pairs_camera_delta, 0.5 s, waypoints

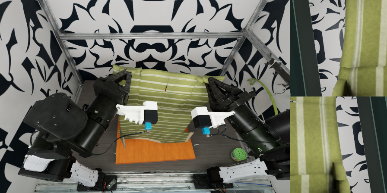R 178 -38 398, -49 -80 35, 15 -47 -87, 11. L -45 -54 368, 41 -76 50, -17 48 86, 11. Camera 897, 1 -62 -78

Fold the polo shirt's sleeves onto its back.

R: position x=+1 y=+0 z=+0 rotation rx=+0.0 ry=-0.2 rz=-0.2 grip=-11 | L: position x=+0 y=+0 z=+0 rotation rx=+0.1 ry=-0.1 rz=+0.9 grip=-11
